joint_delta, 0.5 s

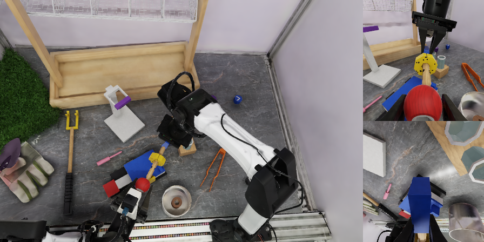R joints 36 105 90 -69 -16 62, 275 -59 133, -6 28 -96, -47 -86 -22, 17. L joints -94 91 14 71 -67 -5, 138 19 133, 89 -45 -9, -45 -89 -3, 43. Camera 5 -6 865, 42 -13 -90, -6 -99 11

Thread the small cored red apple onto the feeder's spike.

R496497502511519501483 L493492501514501504494
